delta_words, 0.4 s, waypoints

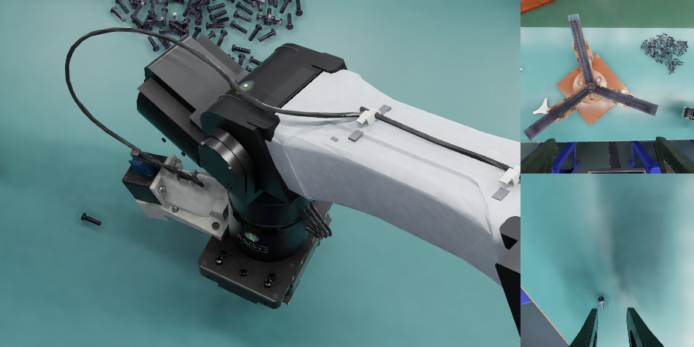R 13 804 328, 0 100 0, 44 1 90, 28. L -313 521 422, 9 88 47, 99 -2 -15, 92. Camera 836, 1 89 46, 100 -1 0

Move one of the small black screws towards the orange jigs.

R left 2 down 9 near 12 ccw 5 tipright 1 close 1 L right 0
